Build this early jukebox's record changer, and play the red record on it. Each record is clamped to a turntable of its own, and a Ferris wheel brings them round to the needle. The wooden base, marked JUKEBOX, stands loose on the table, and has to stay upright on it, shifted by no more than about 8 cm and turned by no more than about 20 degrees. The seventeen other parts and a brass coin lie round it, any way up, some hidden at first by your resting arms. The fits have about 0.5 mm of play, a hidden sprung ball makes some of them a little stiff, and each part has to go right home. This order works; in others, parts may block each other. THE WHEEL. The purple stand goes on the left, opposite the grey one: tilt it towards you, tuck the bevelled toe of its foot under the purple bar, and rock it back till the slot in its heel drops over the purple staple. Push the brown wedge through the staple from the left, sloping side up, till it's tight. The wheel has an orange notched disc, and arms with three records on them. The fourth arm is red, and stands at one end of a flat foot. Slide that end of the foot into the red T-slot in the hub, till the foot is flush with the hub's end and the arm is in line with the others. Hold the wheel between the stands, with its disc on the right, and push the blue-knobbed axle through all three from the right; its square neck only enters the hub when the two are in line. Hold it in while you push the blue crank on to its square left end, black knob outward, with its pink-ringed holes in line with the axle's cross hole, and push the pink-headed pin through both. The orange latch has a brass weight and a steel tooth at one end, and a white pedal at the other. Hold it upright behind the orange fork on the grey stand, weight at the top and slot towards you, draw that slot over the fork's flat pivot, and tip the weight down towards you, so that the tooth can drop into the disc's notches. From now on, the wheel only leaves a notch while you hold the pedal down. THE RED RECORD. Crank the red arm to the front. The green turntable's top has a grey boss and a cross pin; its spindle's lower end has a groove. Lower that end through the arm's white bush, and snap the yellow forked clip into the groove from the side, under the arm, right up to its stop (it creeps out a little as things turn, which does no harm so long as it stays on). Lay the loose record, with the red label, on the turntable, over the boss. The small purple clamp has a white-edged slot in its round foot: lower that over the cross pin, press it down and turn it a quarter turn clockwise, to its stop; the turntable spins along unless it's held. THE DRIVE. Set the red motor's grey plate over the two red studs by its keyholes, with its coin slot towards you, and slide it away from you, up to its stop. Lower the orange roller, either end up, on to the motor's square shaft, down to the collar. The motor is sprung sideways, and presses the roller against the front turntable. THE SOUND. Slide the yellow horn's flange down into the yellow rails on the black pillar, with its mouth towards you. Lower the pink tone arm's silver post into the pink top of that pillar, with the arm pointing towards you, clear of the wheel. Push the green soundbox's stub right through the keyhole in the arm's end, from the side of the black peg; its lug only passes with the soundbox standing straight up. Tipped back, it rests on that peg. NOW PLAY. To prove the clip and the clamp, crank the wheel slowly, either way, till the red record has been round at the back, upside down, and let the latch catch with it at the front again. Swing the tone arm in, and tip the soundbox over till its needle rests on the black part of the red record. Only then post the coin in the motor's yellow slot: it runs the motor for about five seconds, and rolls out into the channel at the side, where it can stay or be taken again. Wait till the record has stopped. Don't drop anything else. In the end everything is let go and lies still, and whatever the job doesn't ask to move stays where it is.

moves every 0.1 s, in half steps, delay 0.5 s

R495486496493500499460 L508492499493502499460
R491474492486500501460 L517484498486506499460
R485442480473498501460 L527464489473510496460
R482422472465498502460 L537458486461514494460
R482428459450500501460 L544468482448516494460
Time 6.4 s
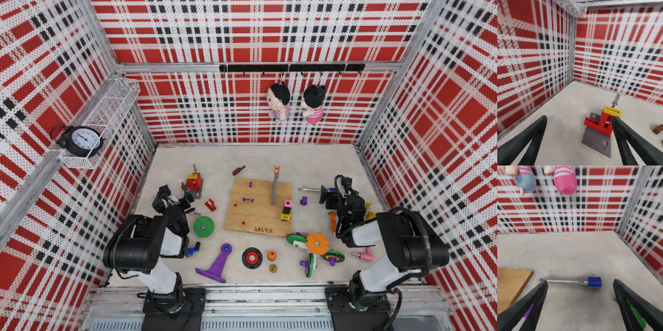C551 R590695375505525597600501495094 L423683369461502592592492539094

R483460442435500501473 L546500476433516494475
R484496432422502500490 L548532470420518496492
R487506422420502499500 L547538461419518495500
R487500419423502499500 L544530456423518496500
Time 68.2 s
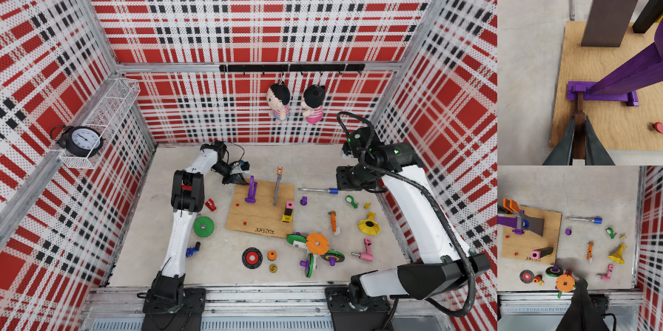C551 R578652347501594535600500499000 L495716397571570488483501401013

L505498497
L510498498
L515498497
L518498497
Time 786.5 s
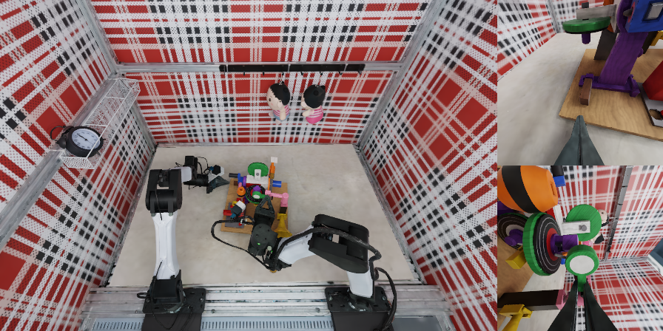C551 R519677353524499597508400497010 L476716397593535513510510401000

R500510500499496494500
R500510500498496496500
R500510500
R500510500
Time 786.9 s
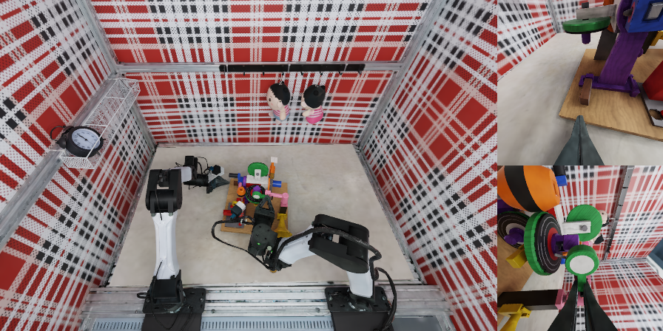C551 R519677353524499597507400497010 L476716397593535513510510401000

R500510500
R500504500500498497490
R500498500500500500491
R500498500500500500527
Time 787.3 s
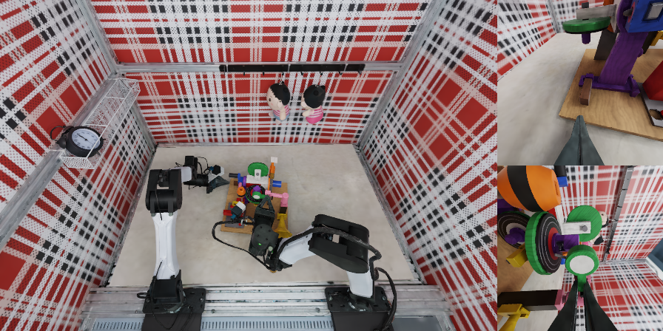C551 R519677353523499597506400497010 L476716397593535513510510401000

R500498500500500500527
R500498500500500500521
R500494500
R500492500502500507500
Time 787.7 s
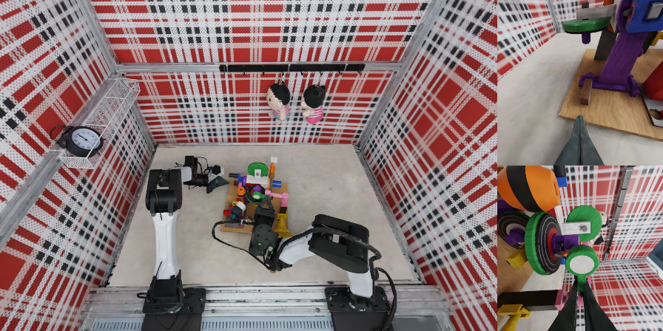C551 R519677353523499597507400497009 L476716397593535513510510401000

R500490500504500508500
R500490500504500508500
R500490500502500510500
R500492500502500507500
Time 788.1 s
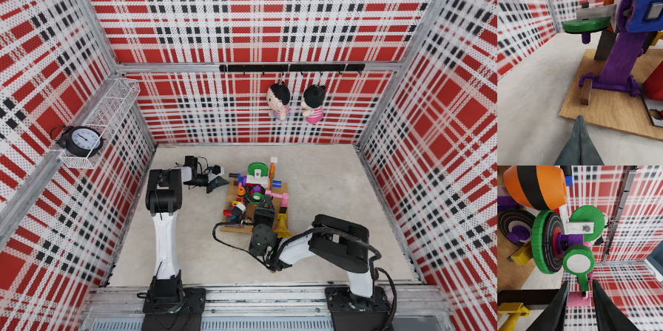C551 R519678353523499597503400499035 L476716397593535513510510401000

R500494500502500507500
R500494500
R500494500
R500494500
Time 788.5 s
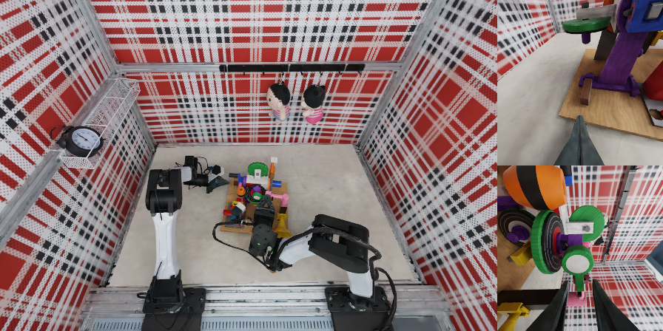C551 R519678353523499597503400499035 L476716397593535513510510401000

R500494500
R500494500
R500496500
R500496500
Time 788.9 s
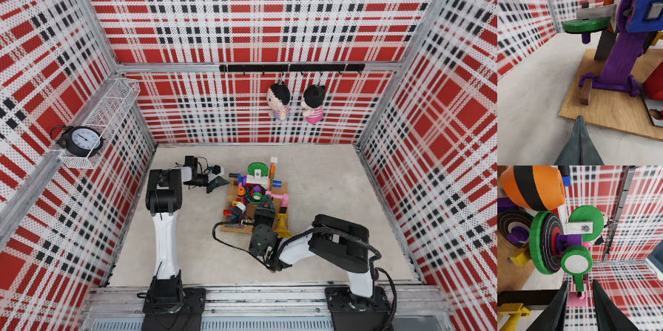C551 R519678353523499597505400498035 L476716397593535513510510401000

R500496500
R500496500
hold
hold
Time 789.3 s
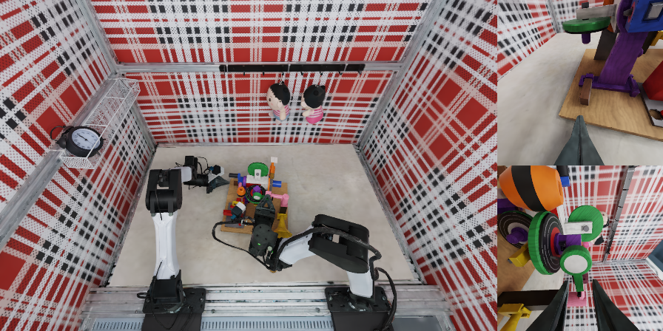C551 R519678353523499597506400498035 L476716397593535513510510401000

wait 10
R493498484 L487482494504500501540
R488498467500498500500 L475464487507500504540
R482490462502494504500 L459442477513502506526
R478486461502488507500 L446418474521502507500
R480484465504486508500 L445408470523504506500
R489488475502490507500 L460432473518504507500
R487490481502486510500 L464442468513504506500
R483488489501480511500 L464444462513506506500
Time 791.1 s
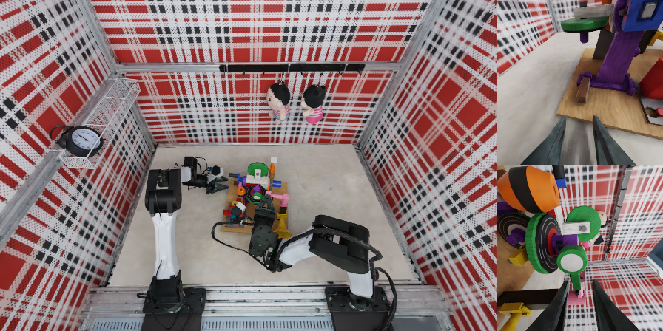C551 R518677351522499597508400497035 L475715396593536513510510401039

R478484489500474516500 L453432459515506507500
R479492491500478510500 L461440468513504506500
R493500496498482509500 L467432465516504508500
R507508504498488506500 L471426460520504511500
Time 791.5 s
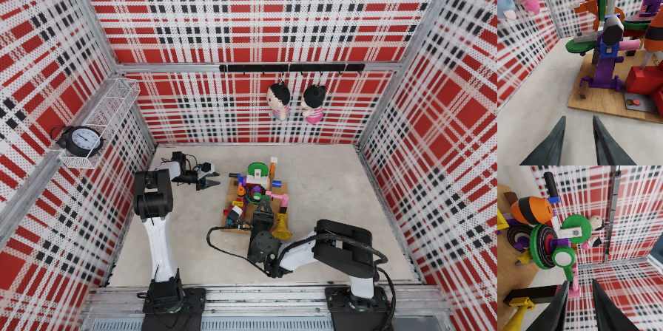C551 R516673347518498598515401496035 L467703393592537517510520403040

R518506507498490506500 L472424459520504511500
R538496516499502507500 L492442447517502517500
R559494526502510507500 L517466439512500520500
R574494530502518504500 L538486432511500525500
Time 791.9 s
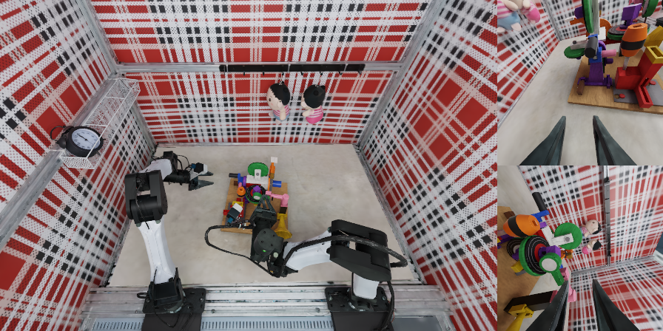C551 R515667346510498599526404495035 L461696389591538518509525404040

R557500521502514501500 L532488461512498520500
R557494519503514503500 L538492469513496521500
R566490521503518503500 L541500469514492524500
R582488526503522503500 L551504454513488529500
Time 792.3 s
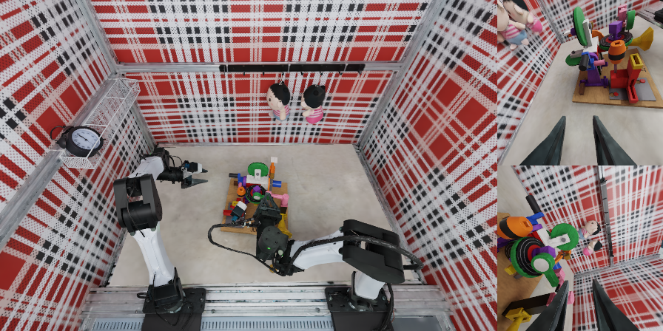C551 R518665348509498600533406495035 L457686383588541522507535406040

R569490520502520501500 L541494472514490524500
R567490519500520503500 L538492479517486524500
R569492520500520503500 L538498479515484526500
R581492525502522501500 L545506462513482529500
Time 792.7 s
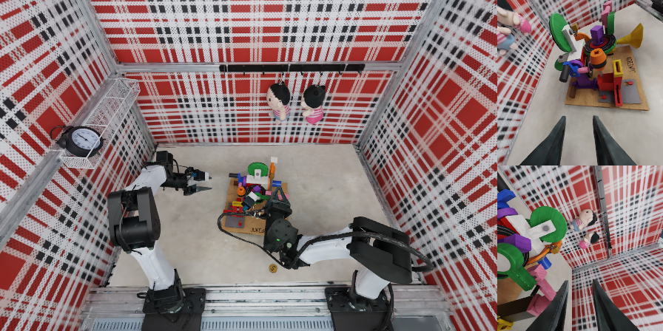C551 R528663352517496598536407490035 L463684373584549523502539408040

R566500521500518500500 L539496475512486523500
R562500520500518500500 L534492481515484523500
R563496521499518502500 L535498480515480523500
R576492527500522503500 L542504465514480527500
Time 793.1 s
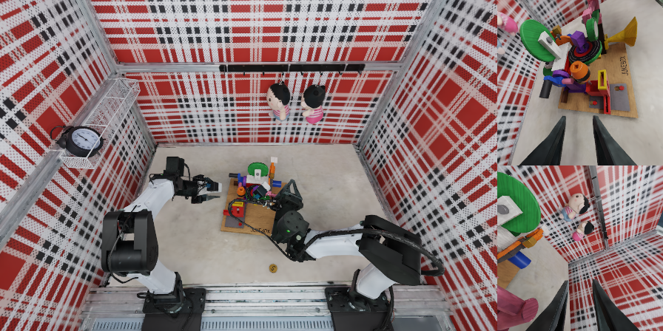C551 R539659356528495596539409484035 L472685363576558527499544410040

R563496521499518502500 L536496475513482521500
R556498523499516502500 L530492483516480521500
R556498526499516502500 L532496480517476524500
R567490532500518503500 L540498468517476527500
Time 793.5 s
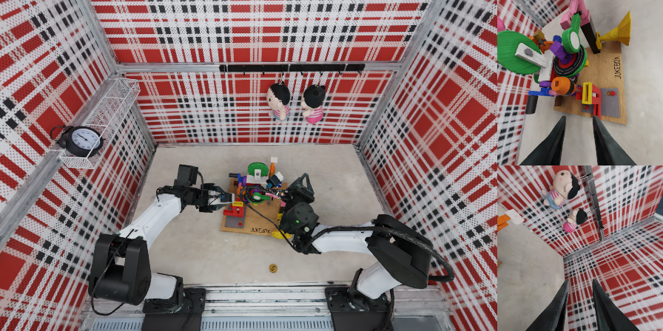C551 R552655361541494591540411476035 L481686354566567533495548412040

R552488528500514503500 L532492477515480520500
R548482529502512504500 L525494482515474520500
R550482534502514504500 L526496475515472523500
R562480538502518504500 L540494461517474527500
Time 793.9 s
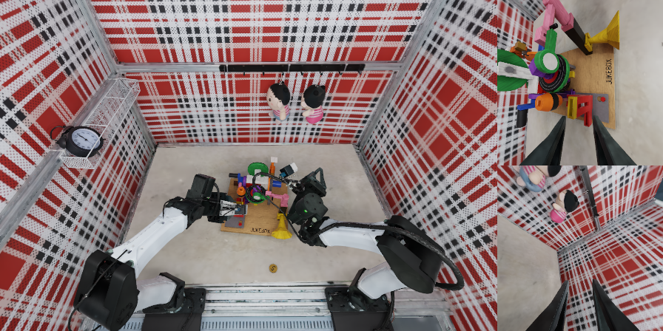C551 R563653364551494586540413470035 L488686346558572537491551414040

R545488530500514503500 L528490479515478520500
R522492533497512497500 L527484489518474520500
R505492541494514492500 L533482485519472521500
R502492551490518490500 L549480465519474524500
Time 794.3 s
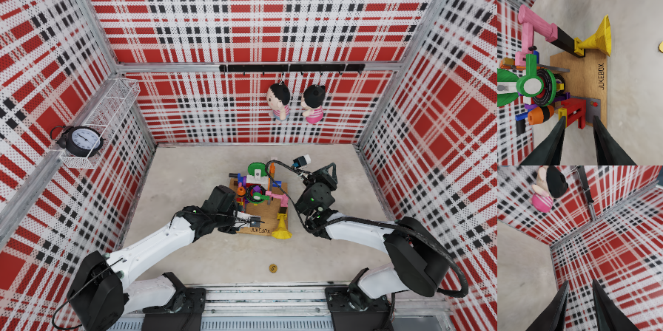C551 R574650368561494579539415464035 L496687338548577543487554417040

R504502539489518488500 L538482477517478517500
R492518535485520487500 L529482480517476517500
R476530535482522488500 L530484476519476521500
R463538545477524487500 L547482461521476525500
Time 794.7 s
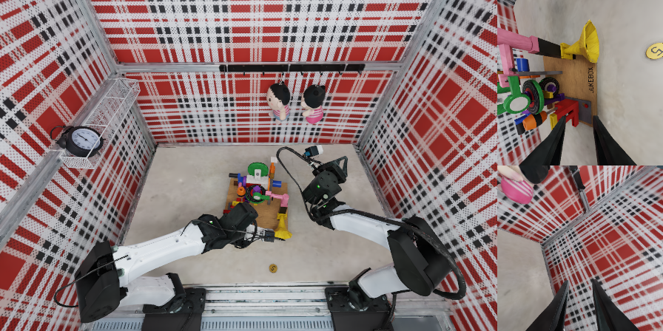C551 R583646372569494572537418457035 L502688330535580548483556419040

R472536531479520488500 L535486470517482517500
R483524512485512493500 L526492472516480518500
R493510496493506496500 L524494468513478521500
R493506496 L533492470513480519500
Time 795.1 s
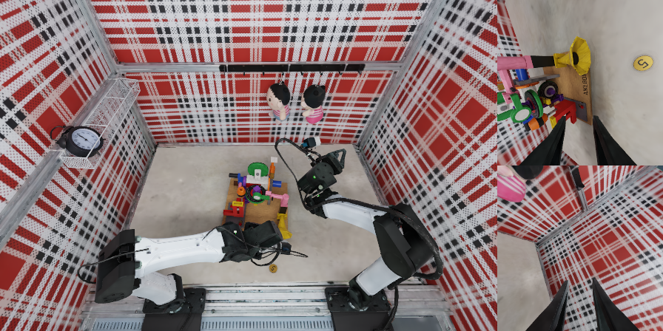C551 R582644378575493566530415457035 L510688322523581554479558421040

R490508502 L521514471497482513500
R488512505493500496500 L497528485482480509500
R486516507493500496500 L494540492469478503500
R491516505493500496500 L500550490459478500500
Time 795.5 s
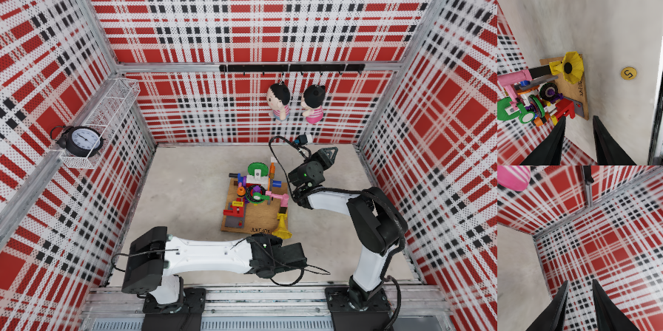C551 R579648383580494559522411461035 L518688314511580559476559423040

R496512505 L505558488453480497500
R499504502 L510560482450482495500
L513542485465488495500
L516540484467488493500
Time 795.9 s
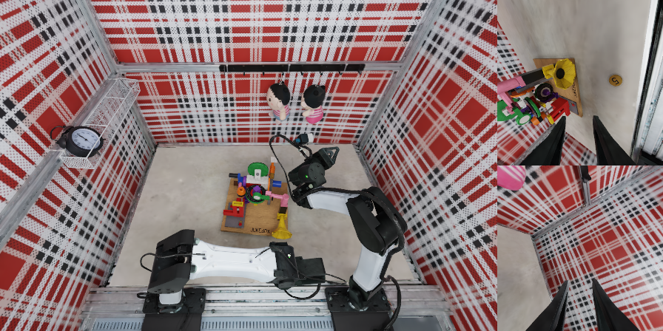C551 R579647382581494558522411460035 L522691308502583556478555419040

L514540486468490495500
L512544489470490496500
L508536494478492498500
L506532492480494499500
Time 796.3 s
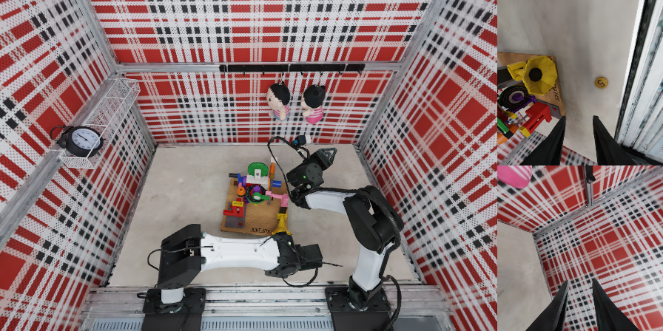C551 R578649383581495558521410462035 L521699307498593536487535407040

L505530491482494500500
L504532495482494500500
L503532497483494502500
L503532497484494500500
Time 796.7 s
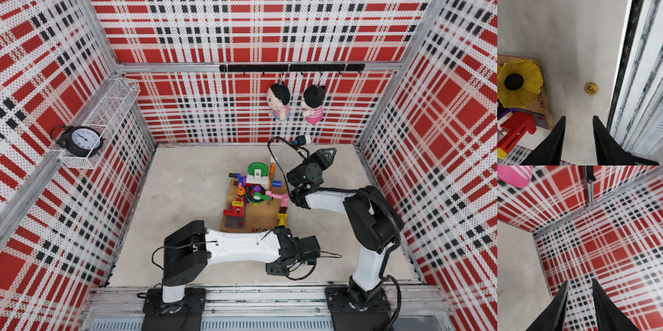C551 R578649383581495559521410463035 L522703306499598521493521402040

L502532494484494500500
L501526496489496501500
L501520498492498501500
L502516501
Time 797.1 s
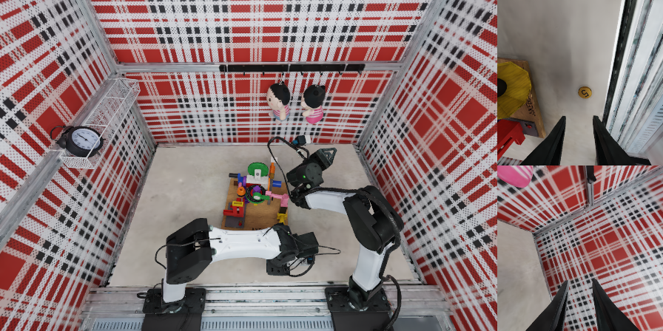C551 R578649383581495559521409463035 L523706304500599512496512401040

L500514503
L500514503
L499514504
L499512504
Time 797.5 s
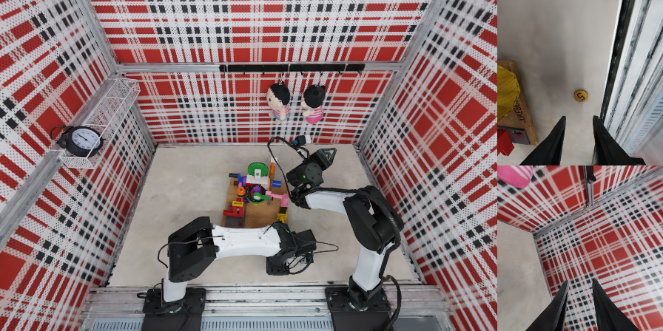C551 R578649383581495559521410463035 L523709303501600505499505400040

L499508504
hold
hold
hold
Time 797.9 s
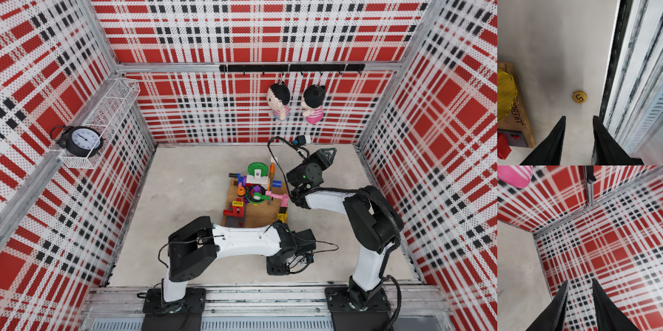C551 R578649383581495559521410463035 L523709303501600503499503400040

L497520500
L496536502501500498500
L496542502
L500538503
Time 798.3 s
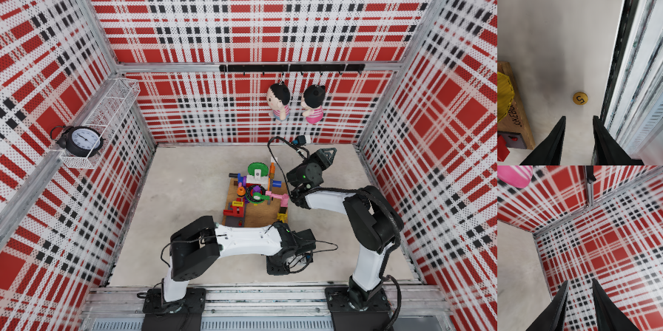C551 R578649383581495559521410463035 L523711304500600503500503400040

L509528505501500493500
L509522505501502493500
L507518504502502494500
L507516504
L506516502
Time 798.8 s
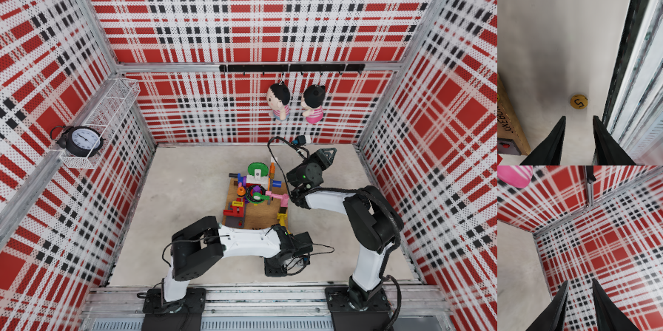C551 R578649383581495559521410463035 L521716303499600503500503400040

L506518502
L504518501
L504512501
L502506501
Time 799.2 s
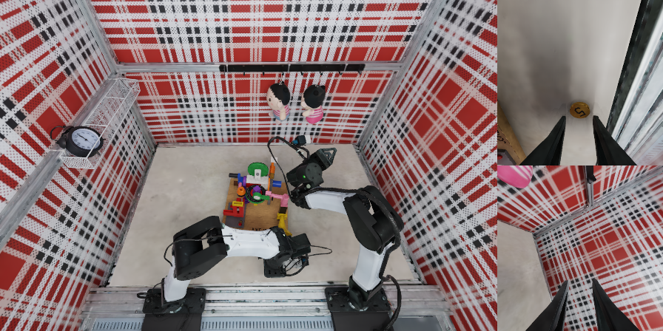C551 R578649383581495559521410463035 L521720304501600503500503400040

L500506500
L500506500
L500506500
L500506500
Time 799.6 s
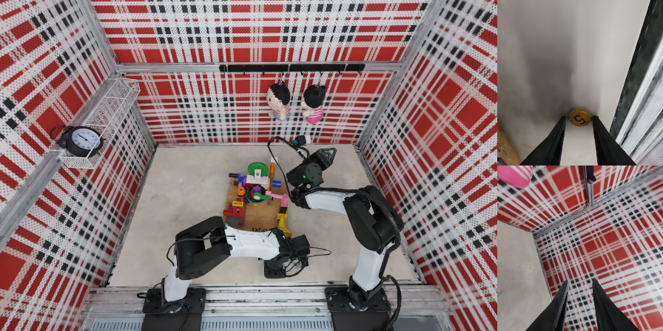C551 R578649383581495559521410463035 L522722304502600503500503400040

L500506500
L500506500
L500506500500500500460
L500506500500500500460
L499506502500500500472
L499506502502500501472
L499506502502500501472
L499506502
L499506502
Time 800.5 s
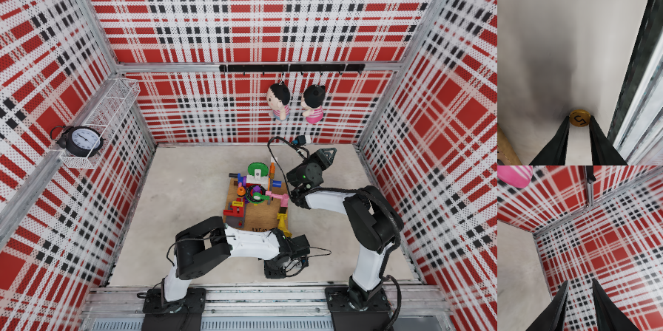C551 R578649383581495559521410463035 L522722303502600503500503400029

L499506502
L499506502
L499506502
L499506502
L499506502
L499506502
L499500502
L499496502
L499488502
L499480502
L500472503
L501464506
L495456512506494492490
L496448520511490486490
L492438532520480475490
L490430544527472468490
L491428552532466461490
L496428559534462458490
L499430561534460456490
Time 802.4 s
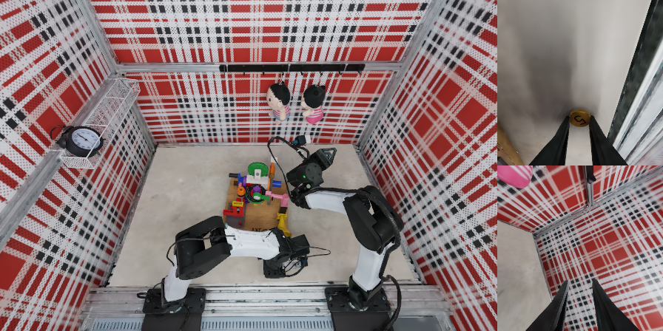C551 R578649383581495559521410463035 L521722304501600503500503400029

L500430562535460454490
L500428562535460454490
L499426564537460452490
L501424565538460451490
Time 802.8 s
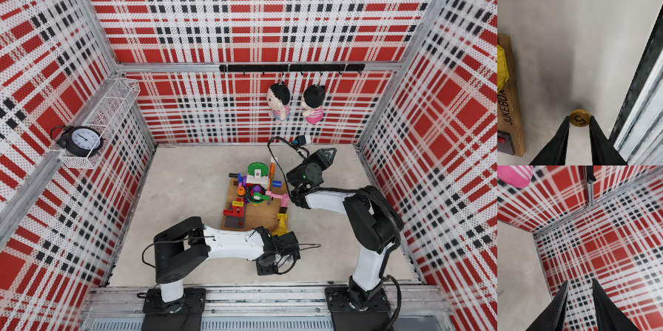C551 R578649383581495559521410463035 L515717308510599514511513401029

L498424566538458451490
L498420566538458451490
L497418567539458449490
L495416569538458448490
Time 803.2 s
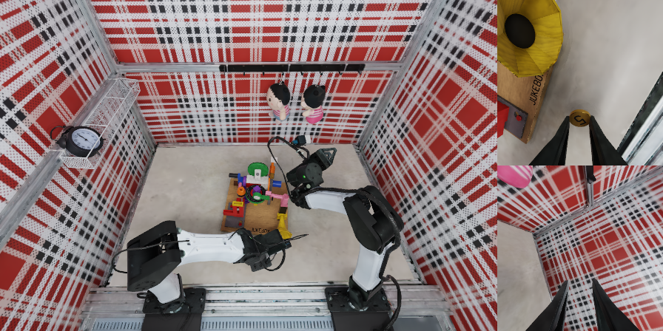C551 R578649383581495559521410463035 L511711315521593531530524408029

L494414567539458447490
L494412567539458447490
L492410566542460446490
L489408566542458446490
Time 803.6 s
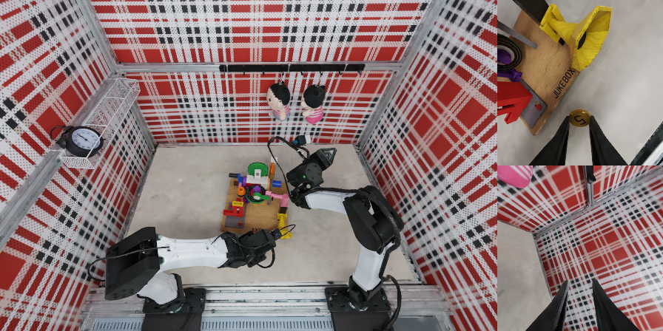C551 R578649383581495559521410463035 L507706323529581551551532420029

L488404565542458446490
L488402565541458443490
L483400564543458442490
L480402562541460443490
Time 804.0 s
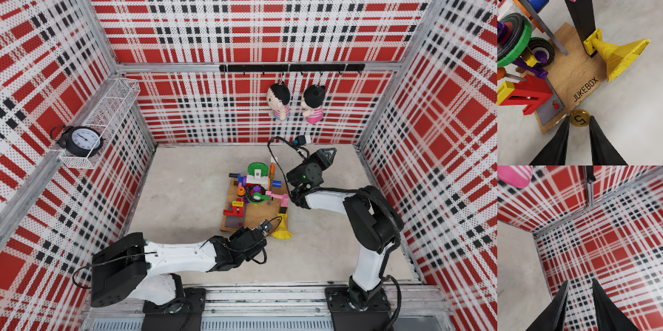C551 R578649383581495559521410463035 L504702329531569566567534433029

L480402559541460443490
L484408554539464447490
L483416548535466451490
L483428543530472457490
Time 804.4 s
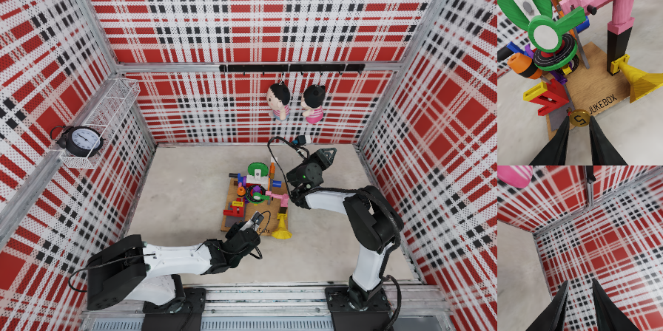C551 R578649383581495559521410463035 L500697337528552581581532451029

L481436539525478461490
L481446536522482464490
L481454536518486468490
L485458531519488471490
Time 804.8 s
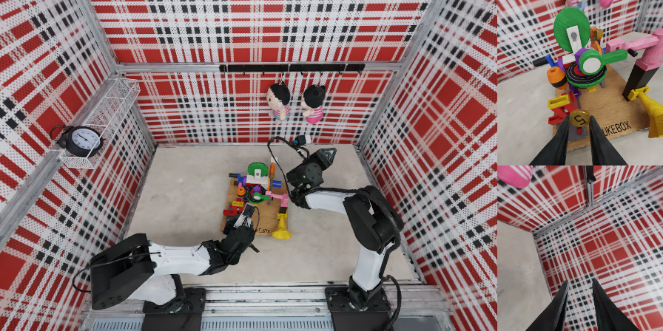C551 R578649383581495559521410463035 L496689345520532592593522472029

L486460530517492473490
L492462525516494474490
L495462525515496476490
L502460517514498480490
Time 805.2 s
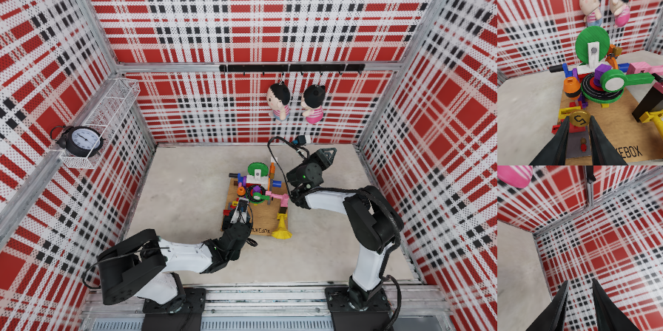C551 R578649383581495559521410463035 L493687350515524596597515482029

L504468511512500482490
L505474509511500483490
L504478508509500486490
L505478507509500486490
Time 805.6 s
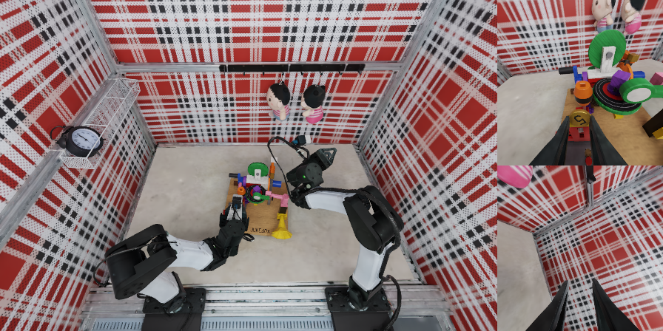C551 R578649383581495559521410463035 L490687354510520598599509488029

L506478505509502486490
L506482505509502486490
L506480505507502488490
L507472504510500488490
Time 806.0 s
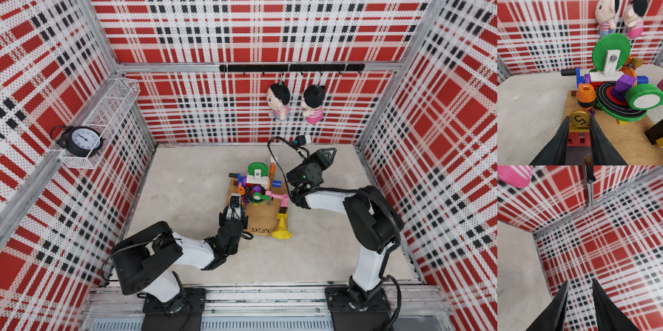C551 R578649383581495559521410463035 L489687355509518598599507490029

L507470504510500488490
L507472504509500489490
L507470504507502488490
L507470504506502489490
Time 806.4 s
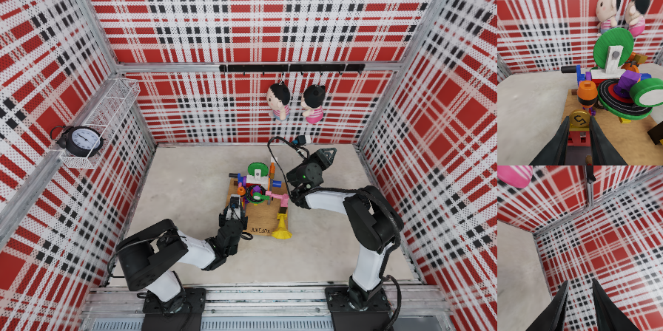C551 R578649383581495559521410463035 L488689356509517598599506490029

L507472504508502491490
L506474502508500491490
L506476502506500492490
L504484501
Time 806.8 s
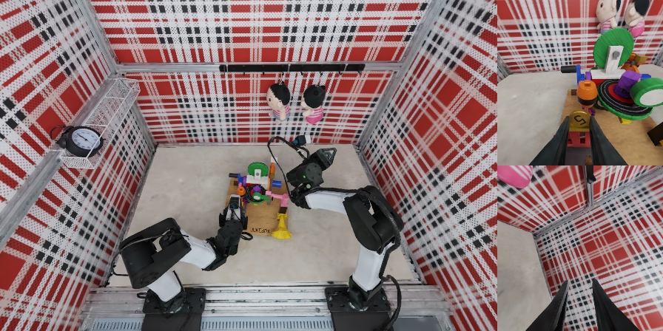C551 R578649383581495559521410463035 L489689356509517598599505490029

L504488501
L504494501
L503498503
hold
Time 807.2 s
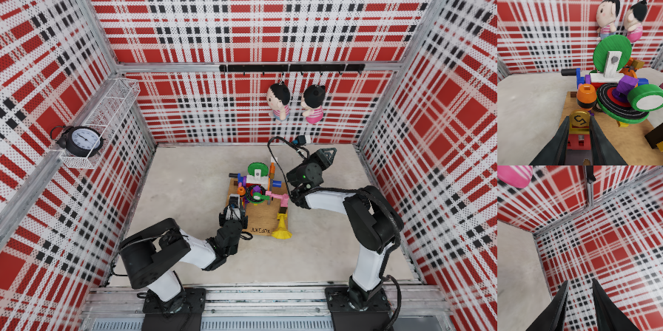C551 R578649383581495559521410463035 L489688356510514598599503490029

hold
hold
hold
L500506500
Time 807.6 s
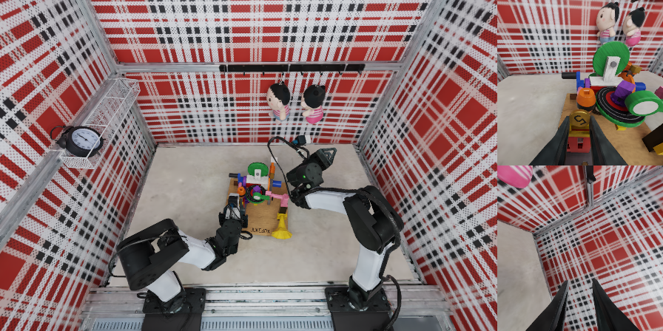C551 R578649383581495559521410463035 L489686356510513599599501490029

L500510500497498500490
L501514498
L501518498496498502490
L498524499495496503490
L496524499496496502490
L497520497496496502490
L498514499
L498510499
